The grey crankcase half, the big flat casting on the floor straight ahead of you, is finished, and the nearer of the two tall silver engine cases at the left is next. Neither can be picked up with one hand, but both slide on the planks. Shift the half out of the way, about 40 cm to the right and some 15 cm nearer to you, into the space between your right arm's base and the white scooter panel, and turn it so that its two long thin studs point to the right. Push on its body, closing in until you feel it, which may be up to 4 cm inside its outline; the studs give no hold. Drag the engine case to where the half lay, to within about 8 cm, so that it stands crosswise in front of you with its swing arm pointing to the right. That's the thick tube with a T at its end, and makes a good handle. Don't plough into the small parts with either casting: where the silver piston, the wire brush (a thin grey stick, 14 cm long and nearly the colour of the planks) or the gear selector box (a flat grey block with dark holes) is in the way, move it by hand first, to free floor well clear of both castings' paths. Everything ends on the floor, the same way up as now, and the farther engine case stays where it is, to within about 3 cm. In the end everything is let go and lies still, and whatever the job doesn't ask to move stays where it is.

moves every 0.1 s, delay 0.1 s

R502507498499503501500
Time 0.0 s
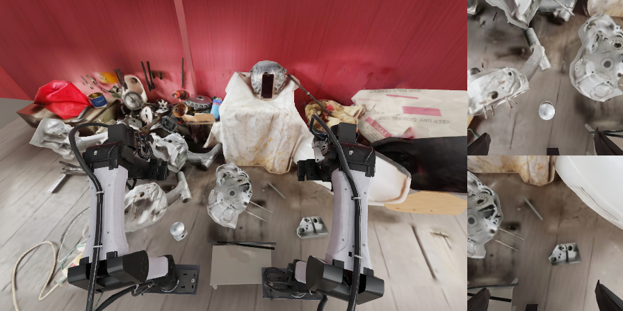C548 R566629350502587549600498499092 L430632350503586551600498497092

R504513495499506502500
R510531488498514506500
R516541481499522508500
R520554474497529512500
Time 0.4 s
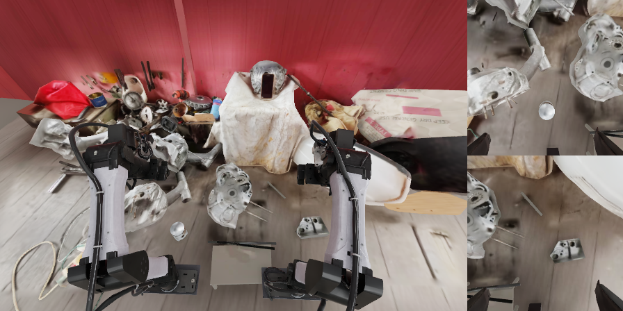C548 R569638349503589546600502491092 L430632350503586551600498497092

R522562472496534514500
R522567471496536515500
R521568472496537516500
R520568473497536516500
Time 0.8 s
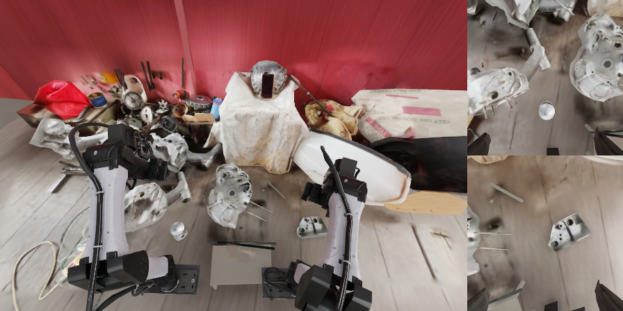C548 R578661340507592538590511457092 L430632350503586551600498497092

R520568473497535516500
R520570477497535516500
R520571483497535516500
R518572494495537518500
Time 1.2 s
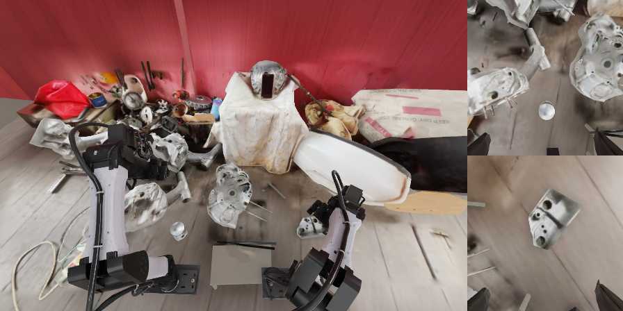C548 R587685332507595531564520426092 L430632350503586551600498497092

R517571502494539519500
R514558512495537517500
R510547516495535516500
R507529516497527511500
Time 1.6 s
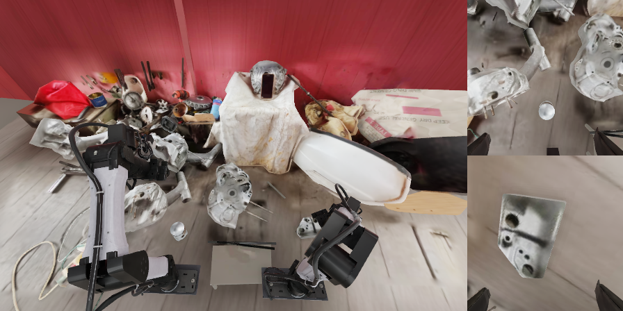C548 R595709333501597523530521407092 L430632350503586551600498497092

R508515518499520507500
R509501518502512502500
R508497515503507500500
R505495511503503499500
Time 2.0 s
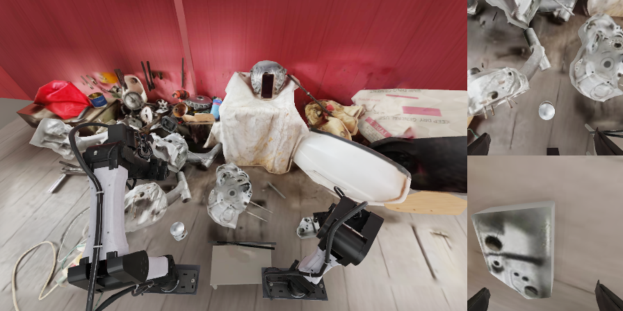C548 R596716335496598518510518402092 L430632350503586551600498497092

R505495511503501499500
R505496511
R505495511
R505495511
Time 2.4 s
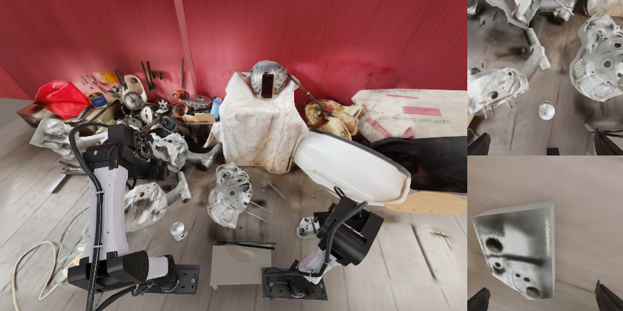C548 R596716335496598518507519402092 L430632350503586551600498497092

R505495511503500498500
R504495510503500498500
R504496510
R504496510
R503496509
R503496509
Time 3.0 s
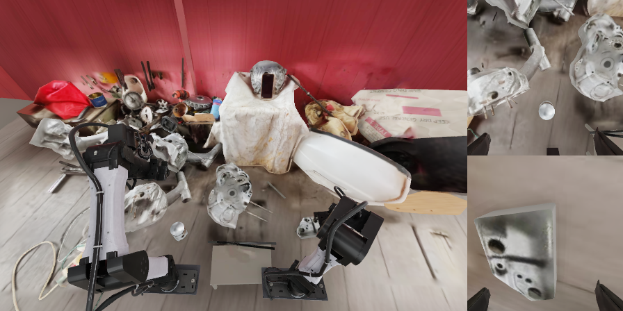C548 R597716335497598519506519402092 L430632350503586551600498497092

R503496509
R503496509
R503496509
R503496509
R504496507
R504496506
R502498504
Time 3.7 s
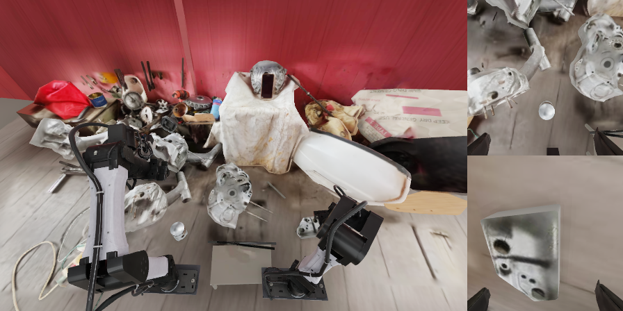C548 R597715337498598520507520402092 L430632350503586551600498497092

R501498503
R501499502
R501499502
R501499502
R501499502
R502504505
R503509508
R503516510
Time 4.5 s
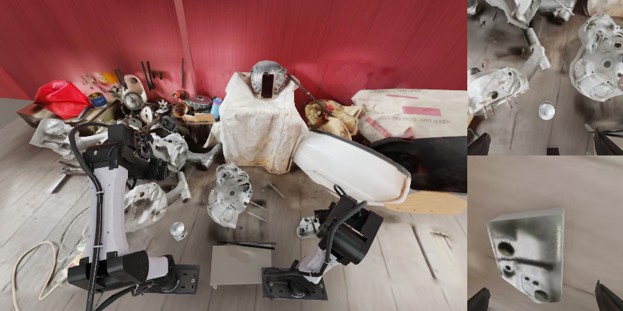C548 R598716338499598521507521403092 L430632350503586551600498497092

R502519511499499501500
R501518511
R501516510
R501511510
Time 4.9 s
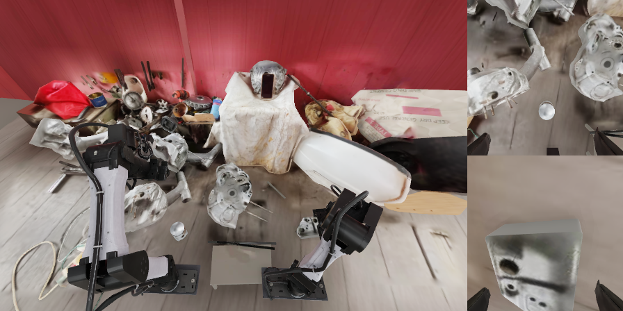C548 R599721341498598521508521403092 L430632350503586551600498497092

R500507510498501501500
R499504510
R499503510498501500500
R498505507496501500500
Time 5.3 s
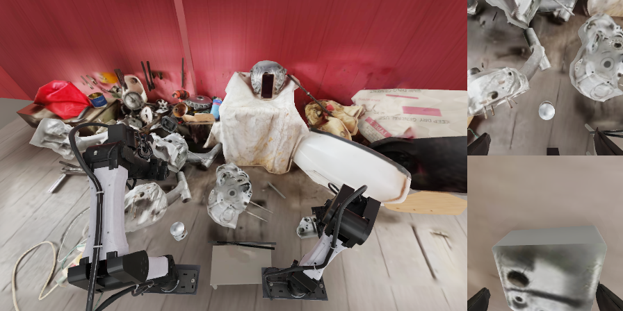C548 R599724346498598521508521403092 L430632350503586551600498497092

R499507506494500500500
R500508505492501500500
R500509504492501499500
R500510503491501499500
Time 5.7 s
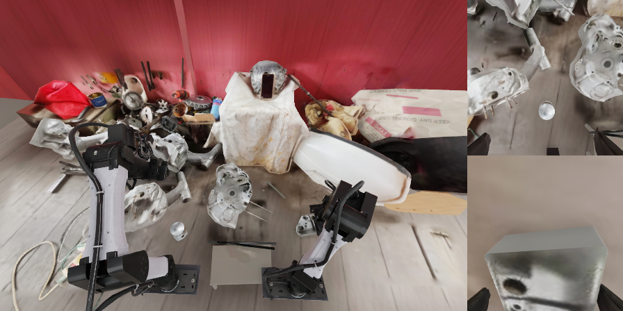C548 R598726349497599516508516402092 L430632350503586551600498497092

R500510502490501499500
R502510501490501498500
R502510500490501498500
R502507498493501498500
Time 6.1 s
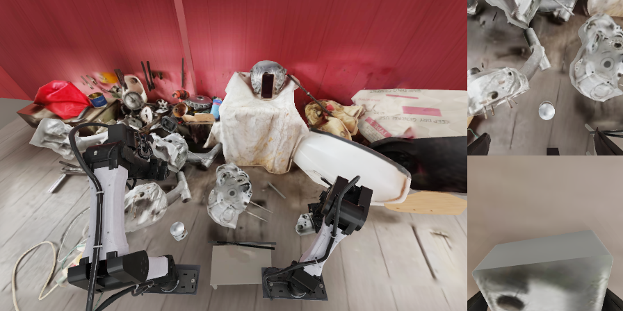C548 R598729351498600507509507401092 L430632350503586551600498497092

R501505497496501499500
R501502497497501499491
R501502496497501499491
R501502497498501499491
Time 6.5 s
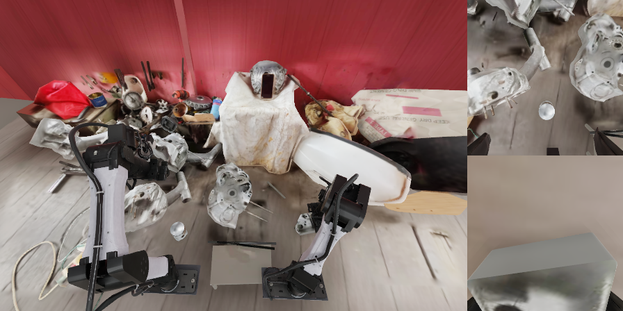C548 R598730351498600504508505400092 L430632350503586551600498497092

R501502496
R501502496
R501498493497500499490
R502494491497500499490
R506482487
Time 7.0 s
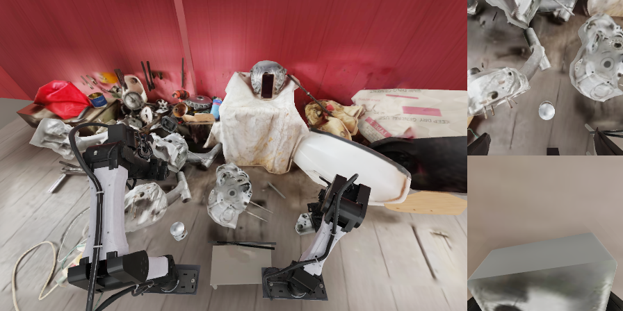C548 R598730351498600504508505400092 L430632350503586551600498497092

R508471483
R512463484
R517459487502500496490
R515467490502500496490
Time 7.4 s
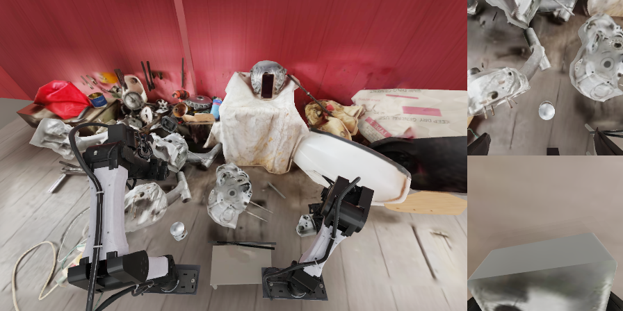C548 R598724347496600500508501400092 L430632350503586551600498497092

R513475493502499497490
R510483497502499497490
R509486498502499497490
R509487500502499497490
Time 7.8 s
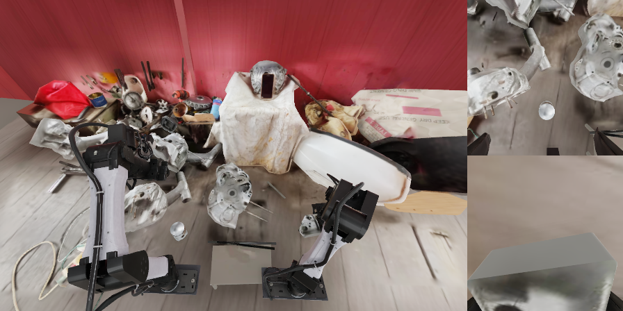C548 R599719344496600500508501400092 L430632350503586551600498497092

R509487500502500497490
R509487500502500497490
R509487500502500497490
R509487500502500497490
R509487500502500497490
R509487501503500497490
R509487501503500497490
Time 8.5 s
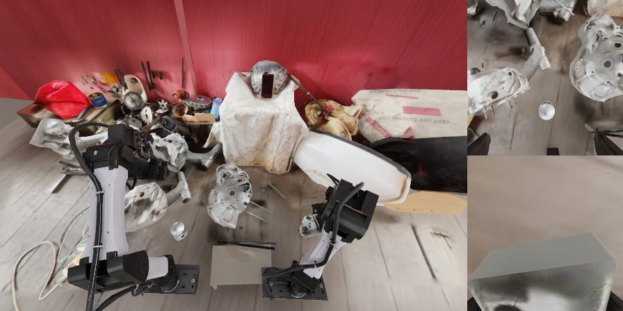C548 R599719344496600500509500400092 L430632350503586551600498497092

R508489502502500497490
R507492501
R506493500
R506493500
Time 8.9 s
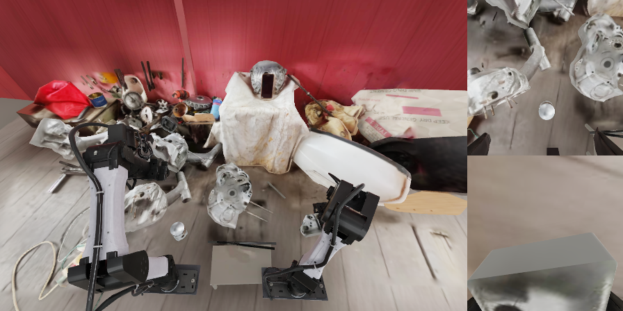C548 R600717344497600501508502400092 L430632350503586551600498497092

R506493500
R506494500
R506494500
R506494500
R506494500
R506494500
R505494500
R504495500
R502497500
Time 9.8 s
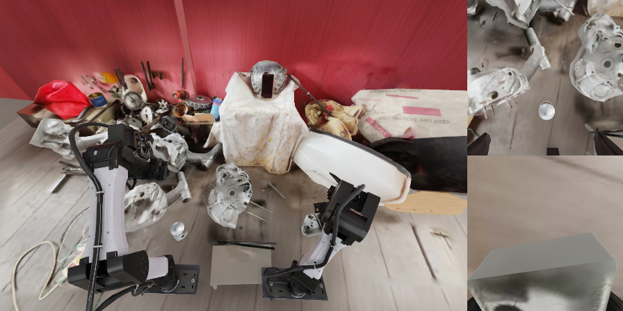C548 R601717344498600501508502400092 L430632350503586551600498497092

R501498500
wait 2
R503498493
R506498486
R513500466500501500490
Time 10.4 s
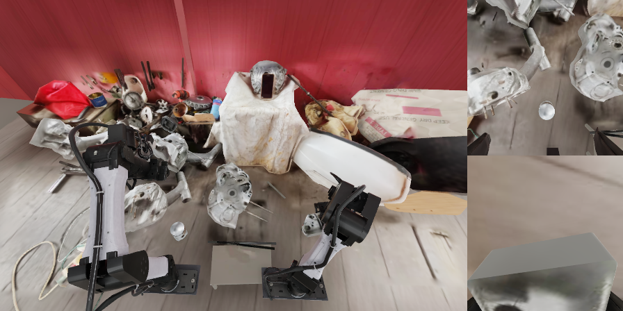C548 R602716344499600502508503400092 L430632350503586551600498497092

R515504448
R517507429497500502490
R519507424497499501490
R521507422498497501490
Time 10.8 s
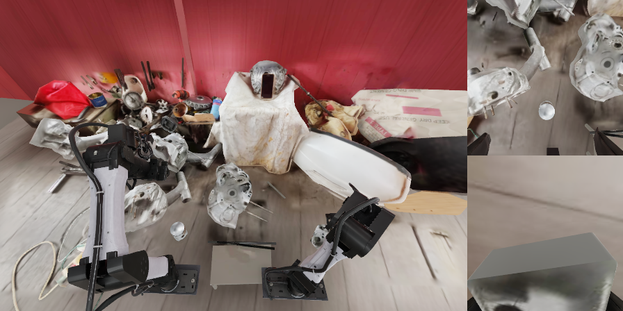C548 R610715327499600502501502400092 L430632350503586551600498497092

R521507422498495501490
R520507422497494501490
R519507423497493502490
R516511431498493502490
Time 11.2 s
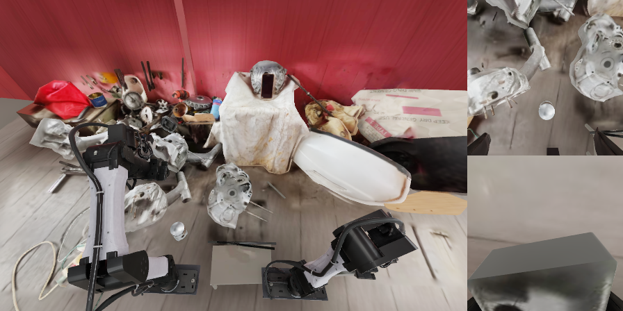C548 R621715300500600501496501400092 L430632350503586551600498497092

R517515439498492502490
R510529462499492503490
R504541480500492503490
R496541494500494504490
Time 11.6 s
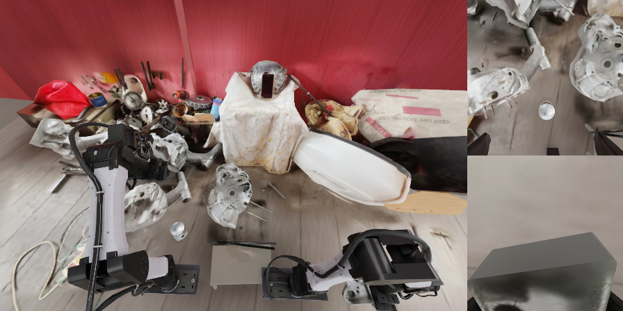C548 R628718281502600499497499400092 L430632350503586551600498497092

R489536500501496506490
R485530501501498506490
R483528501501499506490
R482523501501499506490
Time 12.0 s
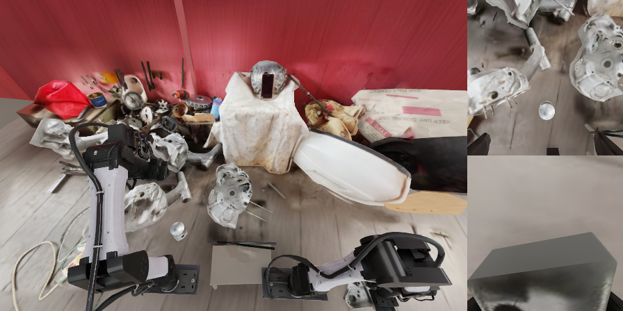C548 R631726280504600499502499400092 L430632350503586551600498497092

R480519501501500507490
R481516501501500507514
R482515502501500506500
R482515502501500506500
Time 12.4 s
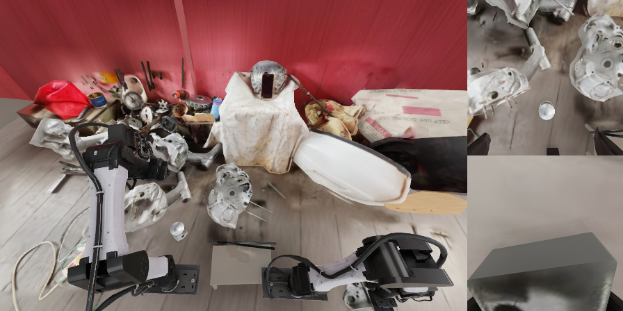C548 R631727280503600499502499400092 L430632350503586551600498497092

R482514502501500506500
R482514502501500506500
R482512502501500506500
R482509502501500506500
R482507502501500506500
R484505502501500505500
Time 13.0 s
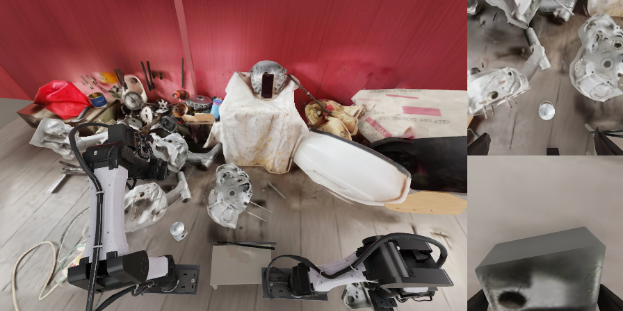C548 R631727280503600499502499400092 L430632350503586551600498497092

R485505502501500505500
R487505502501500504500
R488506502501500504500
R488506502501500503500
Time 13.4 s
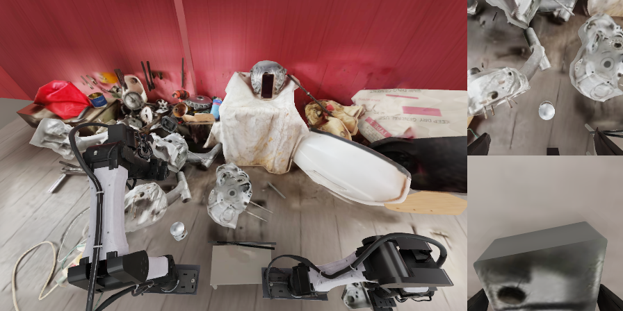C548 R630727280502600499502499400092 L430632350503586551600498497092

R489506502501500503500
R488506502501500503500
R488506502501500504500
R488506502501500504500
R488506502501500503500
R489506502501500503500
R489506502501500503500
R489506502501500503500
R489507502501500503500
R489506502501500503500
R488506502501500504500
R488506502501500504500
R489506502501500503500
R489506502501500503500
R489507502501500503500
R489506502501500503500
R489506502501500503500
R489506502501500503500
R489507502501500503500
R489507502501500503500
R489506502501500503500
R488500502501497504500
R488493502501495503500
R490476506501487502500
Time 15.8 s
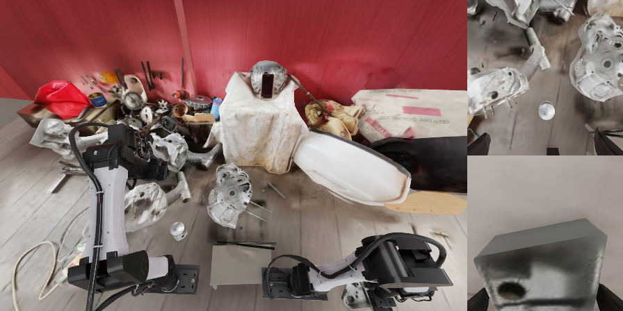C548 R629726280500600499503499400092 L430632350503586551600498497092

R491461510501479501500
R488460531501470500491
R486465551501464498491
R476479568501462500482
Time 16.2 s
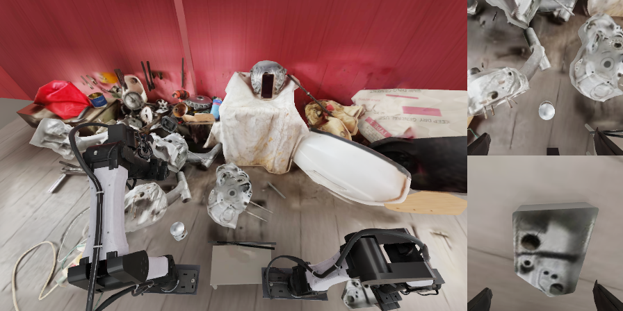C548 R625713285500600499523499403086 L430632350503586551600498497092

R471488572501465502482
R467495572501466503482
R465497571500466503488
R465497571500466502494
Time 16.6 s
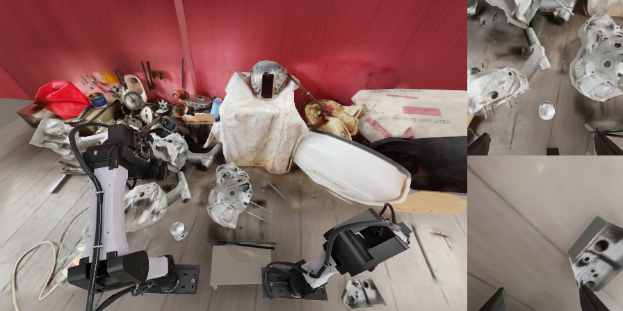C548 R617706306502600500557499418063 L430632350503586551600498497092

R464497571500467501500
R460502569500468502500
R457507566499469503500
R453514562497470504500
